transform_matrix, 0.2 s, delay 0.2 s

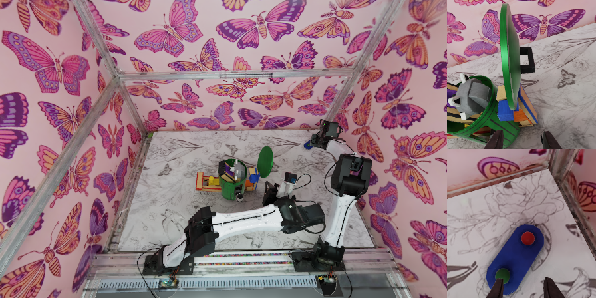R 590 -471 68, 66 -21 -72, -33 -94 -3, 35. L 228 -113 240, 93 6 -36, -6 -95 -31, 36. Camera -105 73 888, 62 0 -78, -2 -100 -1
right matrix: 0.674 -0.328 0.662 0.590 -0.255 -0.944 -0.208 -0.471 0.693 -0.028 -0.720 0.068; gripper: 0.035
left matrix: 0.363 -0.056 0.930 0.228 -0.306 -0.950 0.063 -0.113 0.880 -0.307 -0.362 0.240; gripper: 0.036

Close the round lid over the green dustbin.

right matrix: 0.666 -0.340 0.664 0.594 -0.246 -0.940 -0.235 -0.480 0.705 -0.007 -0.710 0.057; gripper: 0.034
left matrix: 0.338 -0.024 0.941 0.234 -0.286 -0.955 0.078 -0.103 0.897 -0.295 -0.330 0.253
